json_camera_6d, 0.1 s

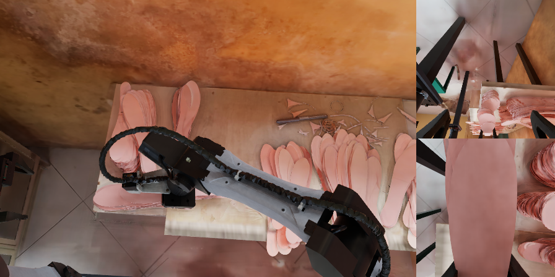R -85 124 767, -32 39 86, -4 -91 40, 41. L -388 118 714, 35 34 87, -6 -92 38, 93. Camera 815, 0 -38 -92
{"right": {"position": [-0.085, 0.124, 0.767], "rotation": [-0.947, -0.091, -0.307, -0.042, -0.915, 0.402], "gripper": 0.041}, "left": {"position": [-0.388, 0.118, 0.714], "rotation": [-0.936, 0.184, 0.301, -0.058, -0.922, 0.384], "gripper": 0.093}}

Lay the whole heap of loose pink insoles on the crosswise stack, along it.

{"right": {"position": [-0.103, 0.124, 0.756], "rotation": [-0.932, -0.099, -0.348, -0.050, -0.918, 0.394], "gripper": 0.000}, "left": {"position": [-0.373, 0.130, 0.731], "rotation": [-0.932, 0.192, 0.306, -0.060, -0.918, 0.391], "gripper": 0.078}}
